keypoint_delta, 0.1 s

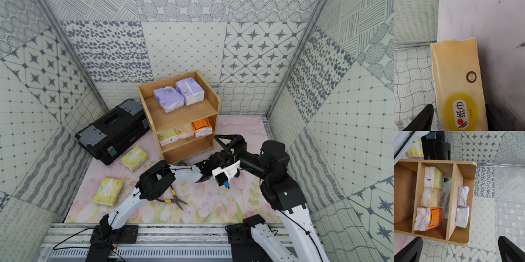R 80 491 324, -76 18 63, -16 -98 10, 90. L 182 837 486, 63 40 67, -28 92 -28, 61. Camera 881, 0 78 63, 100 0 0

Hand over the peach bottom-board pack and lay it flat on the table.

R498508502505515492499508505 L485506490487516493495512504
